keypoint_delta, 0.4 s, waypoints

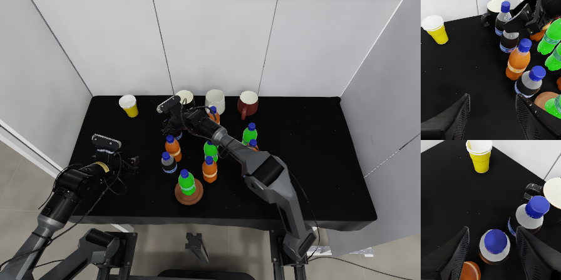R -161 741 546, -52 68 52, 71 0 71, 51. L -277 688 361, 22 70 68, 95 0 -31, 51. Camera 912, -2 85 52, 100 2 0

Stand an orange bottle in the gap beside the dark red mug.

R525459494511517489521516492 L500500500504499499496499502
